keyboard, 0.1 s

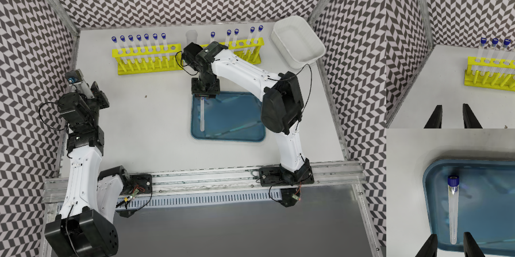R 40 755 365, -7 99 -10, 100 7 -1, 30. L -345 638 350, -23 34 91, 97 0 24, 25. Camera 836, 0 95 30, 100 0 0

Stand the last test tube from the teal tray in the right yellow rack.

R> a1 f12 k1 l1
